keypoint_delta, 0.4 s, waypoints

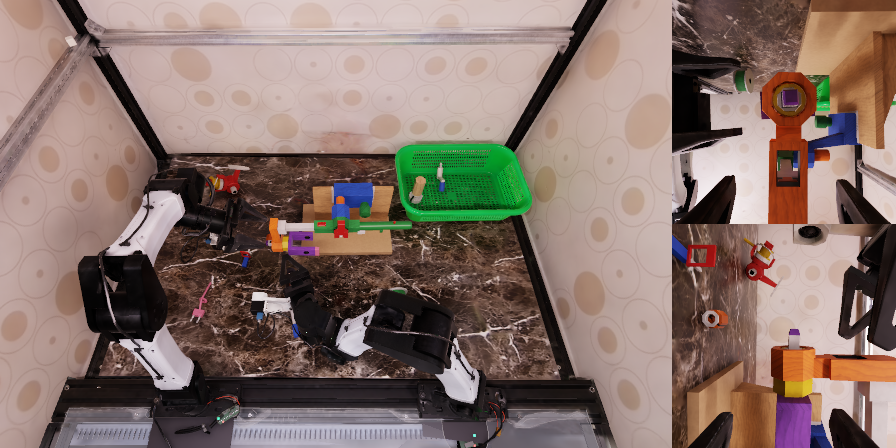R -115 793 373, -39 5 92, -1 -100 5, 61. L -181 722 432, 87 48 3, -2 -2 100, 64. Camera 912, 0 85 53, 100 0 0

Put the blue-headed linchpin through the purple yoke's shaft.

R512490505520501508523492507 L500500500500500504500500495
